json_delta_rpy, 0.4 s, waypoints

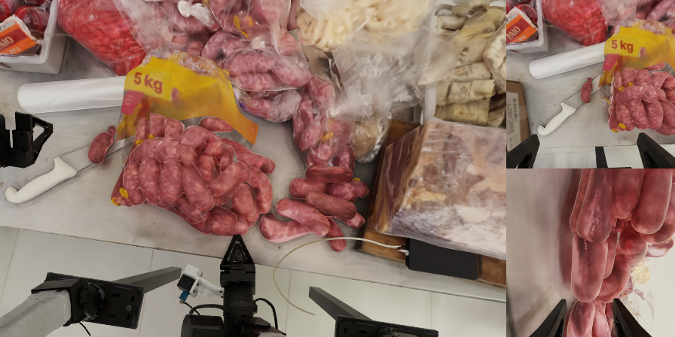R 156 21 43, 92 16 -37, 36 5 93, 46. L 275 351 308, 49 -2 -87, -2 -100 1, 95. Camera 155 -7 777, 22 3 -98, 14 -99 1

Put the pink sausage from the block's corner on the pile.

{"right": {"position": {"x": 25.1, "y": 7.7, "z": -12.8}, "rotation": {"roll": 0.0, "pitch": 1.1, "yaw": 1.2}}, "left": {"position": {"x": 0.0, "y": 0.0, "z": 0.1}}}
